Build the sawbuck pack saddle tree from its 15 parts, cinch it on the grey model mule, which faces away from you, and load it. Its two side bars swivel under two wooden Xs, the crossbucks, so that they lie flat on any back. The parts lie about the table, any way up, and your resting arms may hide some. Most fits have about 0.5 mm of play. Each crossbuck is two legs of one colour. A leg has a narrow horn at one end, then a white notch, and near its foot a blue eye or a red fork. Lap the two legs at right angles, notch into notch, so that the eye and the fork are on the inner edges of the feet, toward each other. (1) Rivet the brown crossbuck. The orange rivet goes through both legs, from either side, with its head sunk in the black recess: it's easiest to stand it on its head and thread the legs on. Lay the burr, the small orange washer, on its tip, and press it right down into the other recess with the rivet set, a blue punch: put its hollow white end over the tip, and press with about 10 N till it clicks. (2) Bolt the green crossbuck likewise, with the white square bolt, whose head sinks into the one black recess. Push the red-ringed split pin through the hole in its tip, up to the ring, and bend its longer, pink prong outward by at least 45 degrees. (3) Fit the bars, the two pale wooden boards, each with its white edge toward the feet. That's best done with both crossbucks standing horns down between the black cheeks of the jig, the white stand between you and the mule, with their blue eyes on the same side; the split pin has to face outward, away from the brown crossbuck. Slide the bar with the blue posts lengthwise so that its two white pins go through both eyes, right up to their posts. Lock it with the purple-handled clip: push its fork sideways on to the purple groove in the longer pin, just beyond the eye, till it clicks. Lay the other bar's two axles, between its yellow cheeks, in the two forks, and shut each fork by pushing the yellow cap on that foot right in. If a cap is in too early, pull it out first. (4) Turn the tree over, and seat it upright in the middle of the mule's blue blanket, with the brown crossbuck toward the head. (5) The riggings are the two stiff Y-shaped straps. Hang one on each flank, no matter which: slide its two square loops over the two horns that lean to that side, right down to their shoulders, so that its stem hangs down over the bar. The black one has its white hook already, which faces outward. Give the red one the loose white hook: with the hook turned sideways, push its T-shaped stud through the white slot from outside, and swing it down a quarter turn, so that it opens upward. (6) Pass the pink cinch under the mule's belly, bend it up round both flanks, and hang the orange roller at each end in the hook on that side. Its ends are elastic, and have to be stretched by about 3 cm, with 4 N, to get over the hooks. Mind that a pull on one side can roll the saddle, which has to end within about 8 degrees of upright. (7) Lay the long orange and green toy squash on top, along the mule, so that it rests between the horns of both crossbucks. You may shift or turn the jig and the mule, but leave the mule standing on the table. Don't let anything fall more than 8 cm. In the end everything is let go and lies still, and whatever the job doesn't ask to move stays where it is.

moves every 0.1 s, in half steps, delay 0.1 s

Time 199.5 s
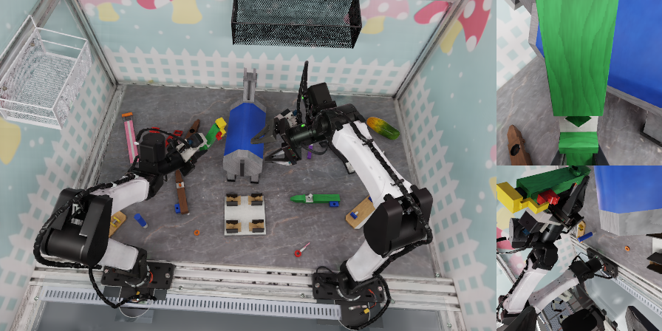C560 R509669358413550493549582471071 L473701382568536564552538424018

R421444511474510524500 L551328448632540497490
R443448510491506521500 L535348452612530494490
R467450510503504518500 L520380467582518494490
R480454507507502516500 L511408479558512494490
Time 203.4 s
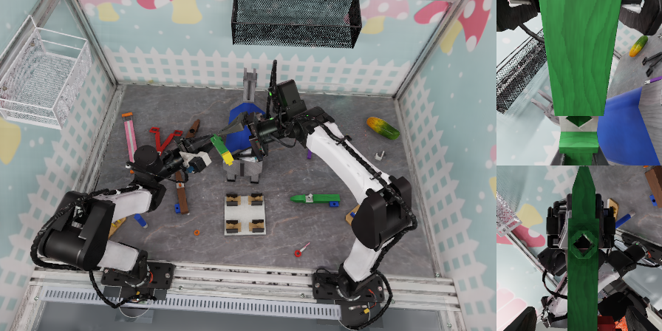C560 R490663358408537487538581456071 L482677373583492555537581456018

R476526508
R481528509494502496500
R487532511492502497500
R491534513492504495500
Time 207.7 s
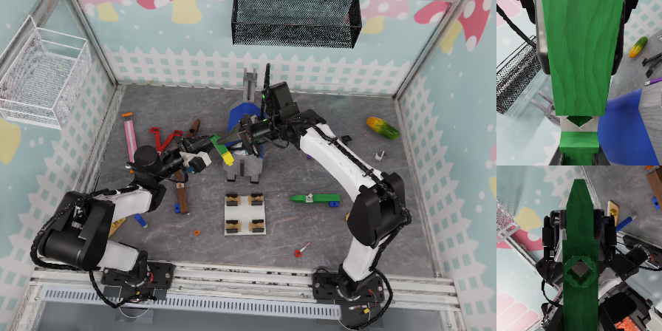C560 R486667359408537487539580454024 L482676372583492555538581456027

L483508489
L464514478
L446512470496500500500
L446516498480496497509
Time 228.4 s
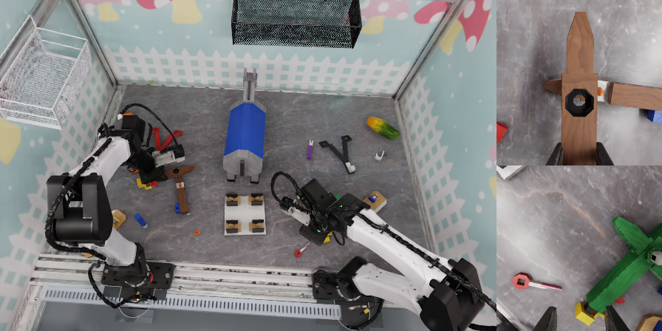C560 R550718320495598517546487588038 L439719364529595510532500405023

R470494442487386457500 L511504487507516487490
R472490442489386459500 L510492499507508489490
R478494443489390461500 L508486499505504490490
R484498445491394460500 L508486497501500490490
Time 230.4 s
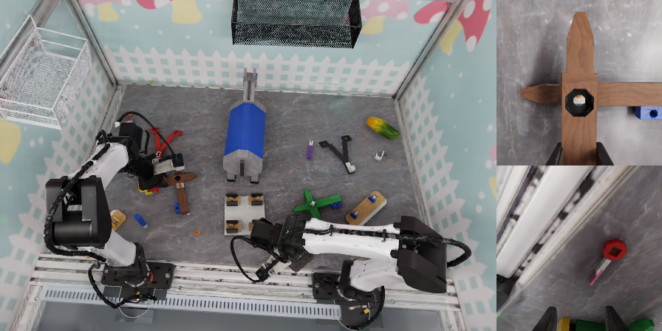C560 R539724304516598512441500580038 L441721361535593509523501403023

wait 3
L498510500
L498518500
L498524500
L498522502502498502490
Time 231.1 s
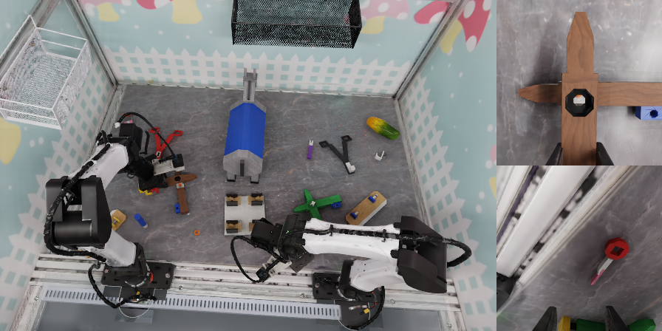C560 R540724304517598512440500580038 L441722360535593509524501403023

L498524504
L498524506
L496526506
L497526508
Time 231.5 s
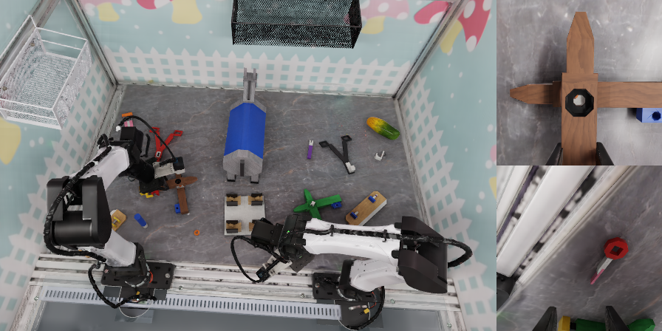C560 R539724304516598512440500580038 L441724360535593510524501403023

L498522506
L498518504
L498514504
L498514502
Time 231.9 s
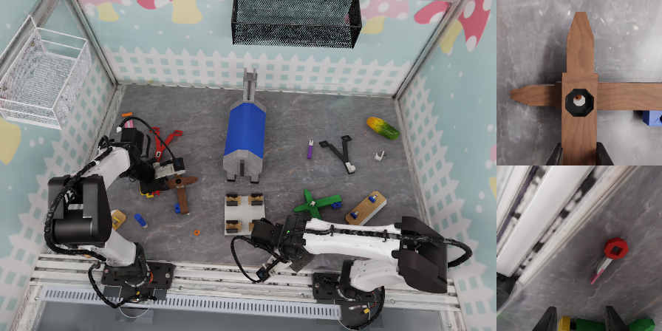C560 R539724304516598512440500580038 L441725360535593511524502403023

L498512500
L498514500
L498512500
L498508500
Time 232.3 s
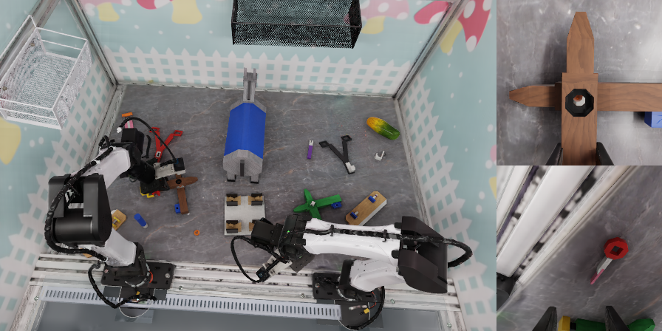C560 R539724304516598512440500580038 L441726360535593510524502403023

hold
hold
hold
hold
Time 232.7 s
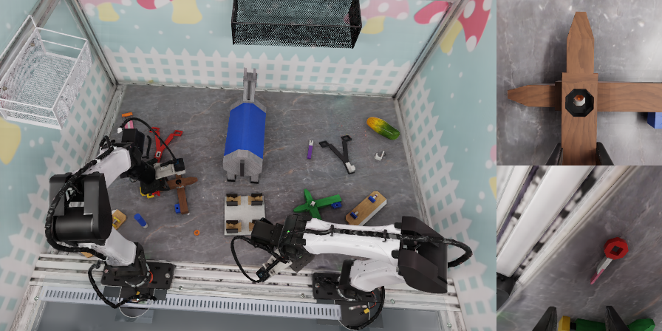C560 R539724304516598512440500580038 L440727361534593510524502403023

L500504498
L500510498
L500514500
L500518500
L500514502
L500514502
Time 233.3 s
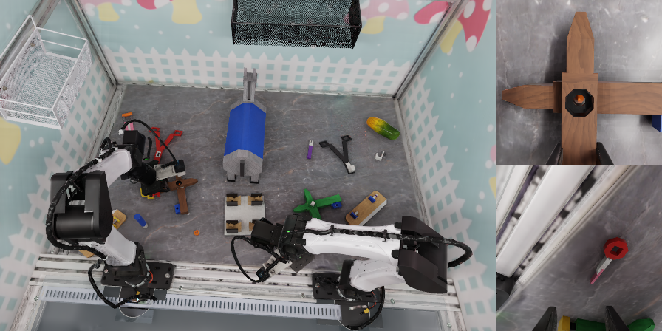C560 R539724304516598512440500580038 L440729360534593510524501403023

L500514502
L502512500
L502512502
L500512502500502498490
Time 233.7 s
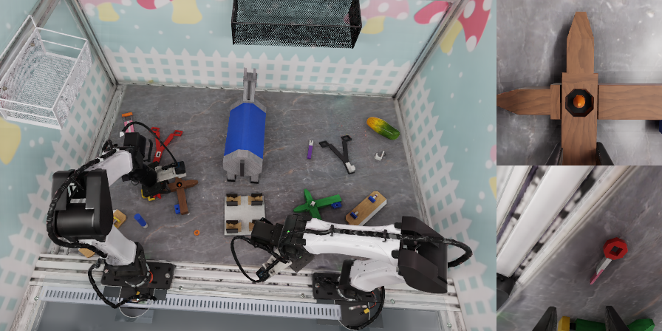C560 R539724304516598512440500580038 L440731360534593510524502403023

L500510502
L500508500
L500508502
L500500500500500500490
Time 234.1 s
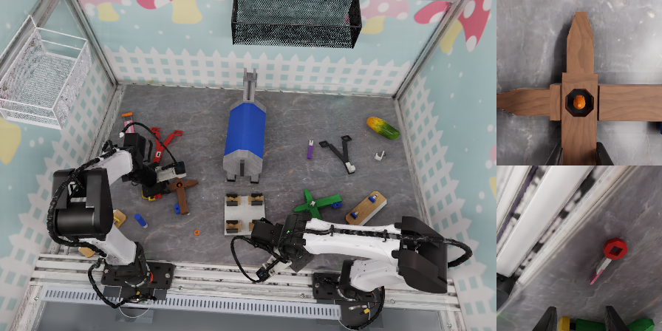C560 R539724304516598512440500580038 L440732360535593510525501403023

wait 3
R492500501500506498500
R484500499500514496500
R464502500501530492500
R454506499503544486500
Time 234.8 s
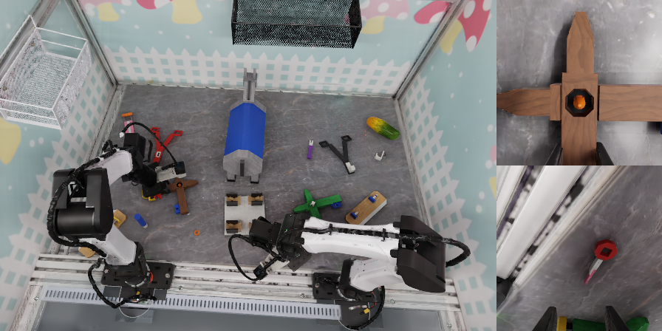C560 R537723305515598513443499582038 L440732360535593510525501403023

R446506498503554484500
R448504496505560482500
R465504492503552484500
R483504489503542484500
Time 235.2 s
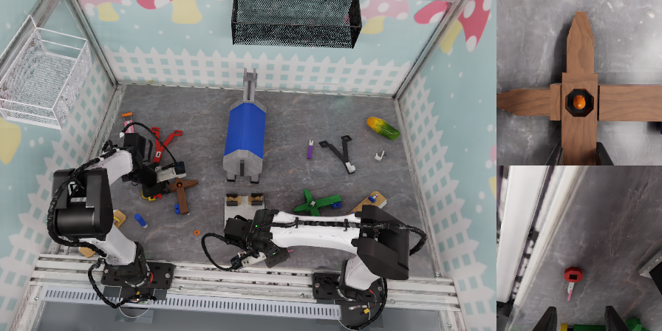C560 R524723306522597511462498592038 L440732360535593510525501403023

R507506487499528484500
R517504487497518486500
R521506487497512488500
R519506487495508488500
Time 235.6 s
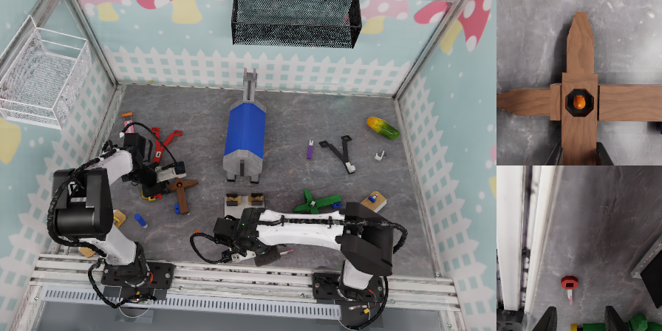C560 R522723306525596510474497597038 L440732360535593510525501403023

R517506489495506490500
R515508489495504490500
R513506491497502492500
R510506493498502494500
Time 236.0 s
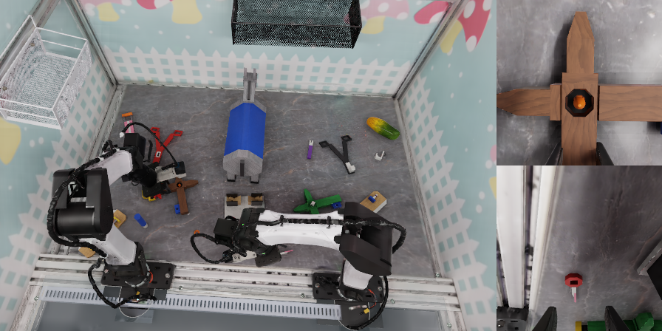C560 R523724306528596508476499597038 L440732360535593510525501403023

R508504493
R506502498
R504502498
R504502500
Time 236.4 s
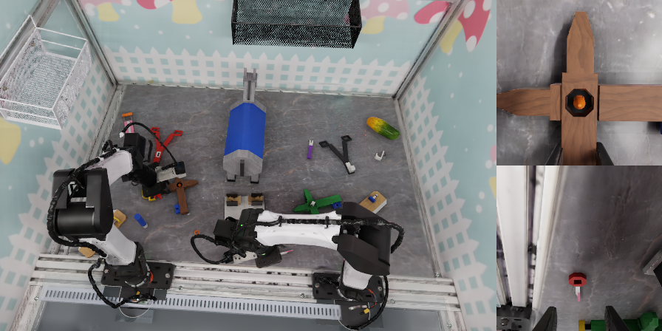C560 R523724305529595507477500597038 L440732360535593510525501403023

hold
hold
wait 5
R512512501500500500495
R524522502500500498495
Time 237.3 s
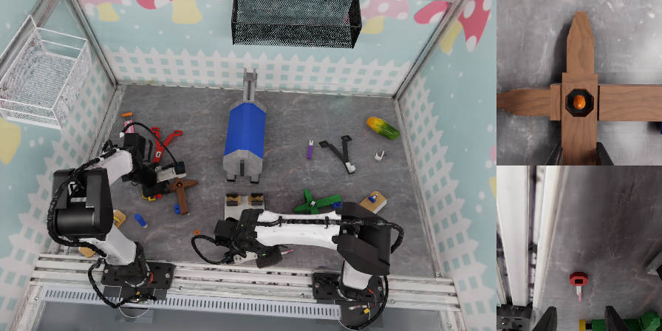C560 R524724305530595507477500597037 L440732360535593510525501403023

R524532504502500500495
R509530507502500506500
R495524510505500510500
R491520513505500512500
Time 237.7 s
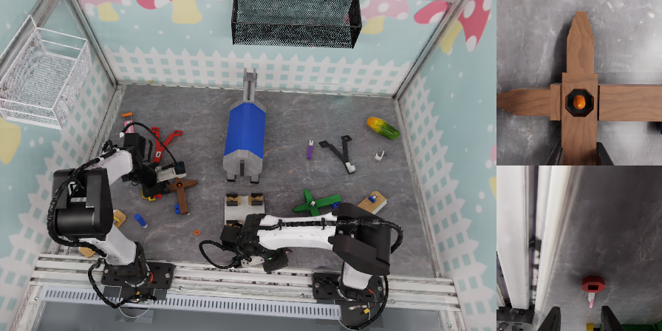C560 R530729303535594506477503597032 L440732360535593510525501403023

R491516513505500510500
R489516513503500508500
R487516513503500508500
R487518513503500508500
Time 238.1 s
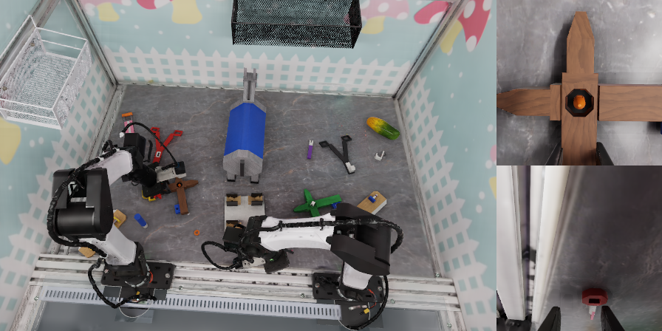C560 R530732303533594506477502597032 L440732360535593510525501403023

R491520511502500506500
R491514509
R491514509
R491512511
R491514511
R491514511
R491512511
R491512511
R491514511
R491514511502500504468
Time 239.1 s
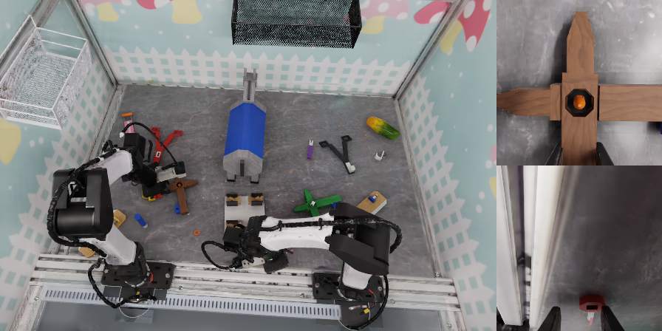C560 R530733304532594506477501597032 L440732360535593510525501403023

R491512511502500504468
R492512503498500504486
R494512498
R494512498
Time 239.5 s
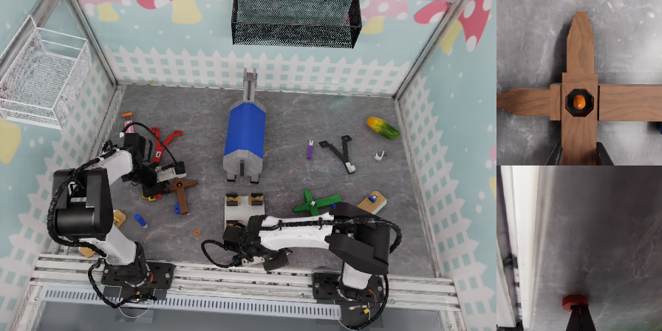C560 R530733305532594509477499597000 L440732360535593510525501403023

R494512496
R494512496
R494512496
R494512496
R494512498
R494512498496500504540
R494512498496500504540
R492504501500500504529
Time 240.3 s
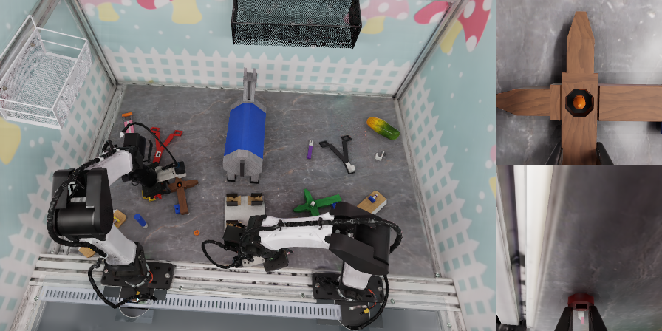C560 R530733304532594507477501597025 L440732360535593510525501403023

R490490507
R490464507
R491444509
R486430507
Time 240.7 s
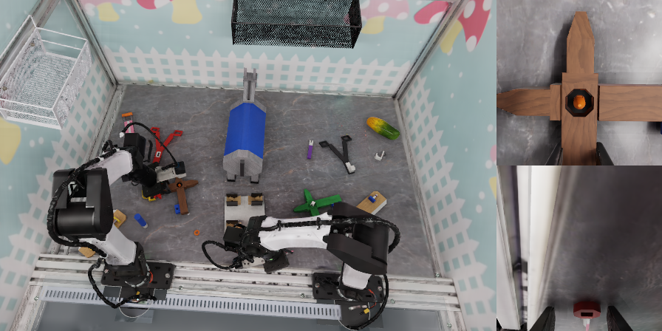C560 R530734304532594506477502597041 L440732360535593510525501403023

R484422505
R486440501
R490460499
R492474497
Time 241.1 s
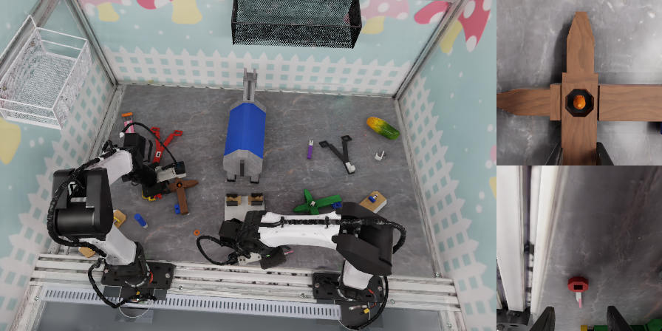C560 R527727305530595506477501597041 L440732360535593510525501403023

R490478497
R486484499
R484488499
R488490499
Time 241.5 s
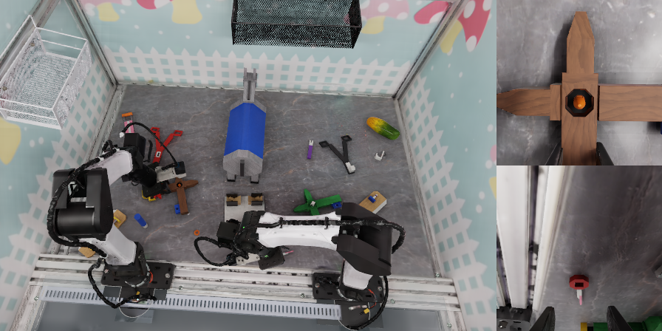C560 R525726304531595507477501597041 L440732360535593510525501403023

R492486499
R494484500
R494484500
R494484500
R494484500
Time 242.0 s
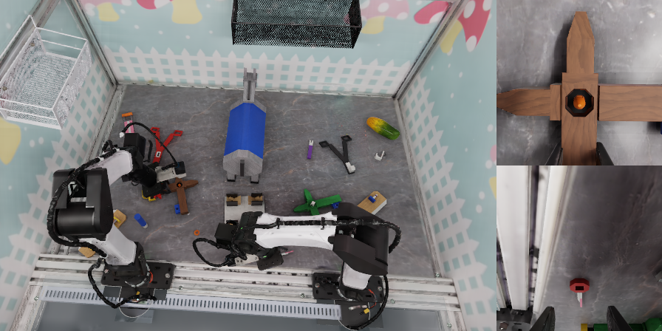C560 R525726304531595507477501597041 L440732360535593510525501403023

R496486500
R498490500
R500492502
R500494502
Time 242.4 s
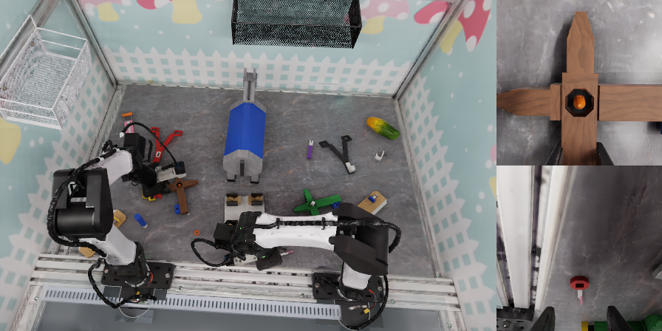C560 R524725304531595507477500597041 L440732360535593510525501403023

R498496502
hold
hold
R510506503500498502492
R522516505500498504492
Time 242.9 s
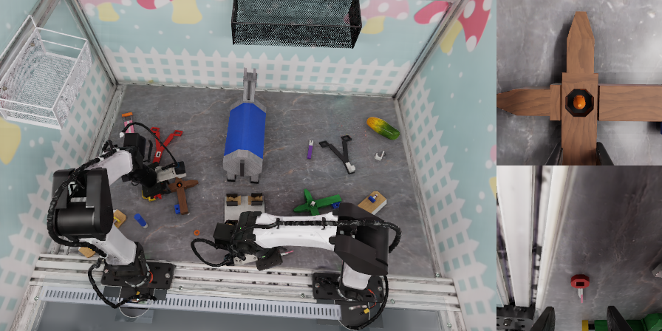C560 R524725304531595507477500597040 L440732360535593510525501403023

R526528506498496504493
R522536507
R511538509
R505534510
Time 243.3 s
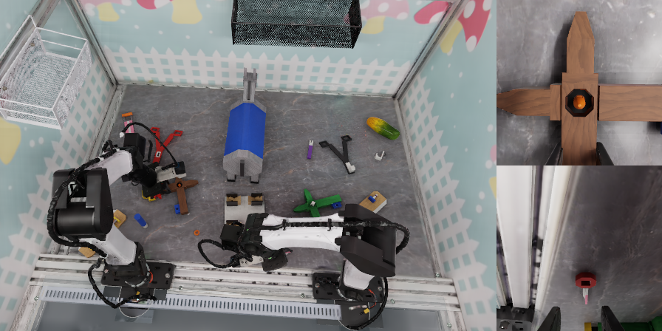C560 R528727303531595507477501597032 L440732360535593510525501403023

R503530508
R501530508
R500530506
R500532506
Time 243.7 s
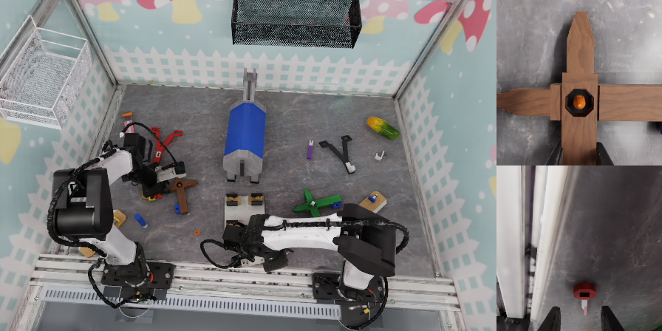C560 R529730304529595507476500597032 L440732360535593510525501403023

R502532506
R504528506
R506524504
R508522503
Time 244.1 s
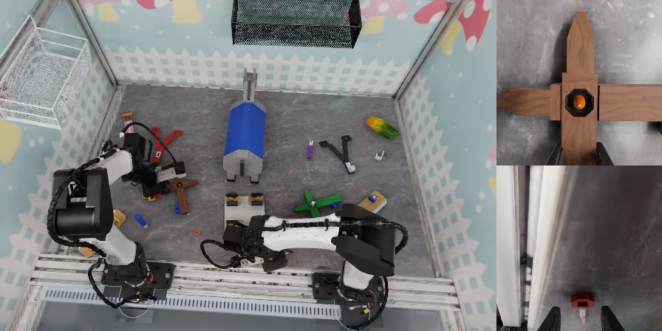C560 R528732304528596507476499597032 L440732360535593510525501403023

R508520503
R508516503
R502508502
hold
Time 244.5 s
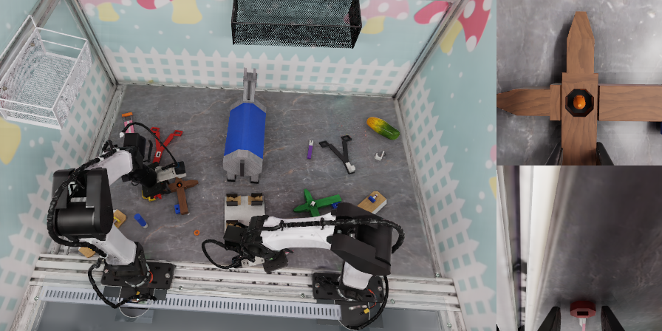C560 R529734304529595507476500597032 L440732360535593510525501403023

hold
hold
hold
hold
R502500500502500500468
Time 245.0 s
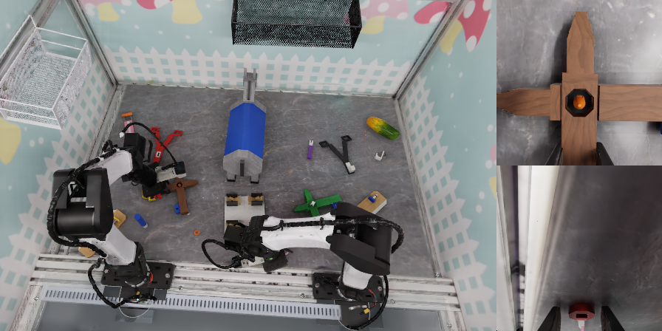C560 R529734304529596507475500597032 L440732360535593510525501403023

R502500500500500500468
R502500500500500500482
R500500500500500500482
R500500500500500500482
hold
L500500500500500500516
L500500500500500500516
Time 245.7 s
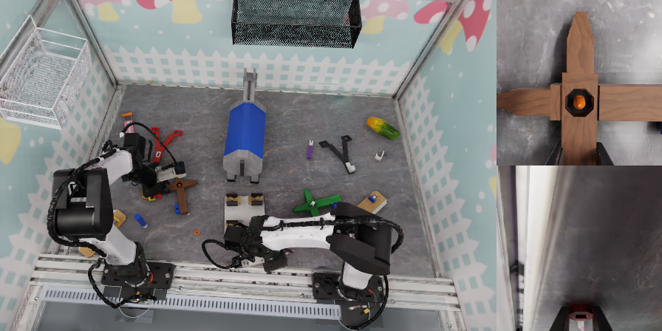C560 R529734304529595507475500597019 L440732360535593510525501403024

L500486500500500500514
L500472500
L503444484496492502500
L506414468492484505500
